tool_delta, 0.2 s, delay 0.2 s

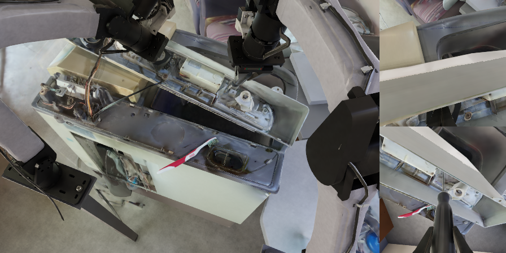R 118 526 389, -12 99 5, 99 11 10, 24. L -82 591 517, 30 86 42, 81 0 -58, 0. Camera 705, 0 89 45, 100 0 0

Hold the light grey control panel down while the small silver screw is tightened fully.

R536498491501518499498 L490498506502495500500
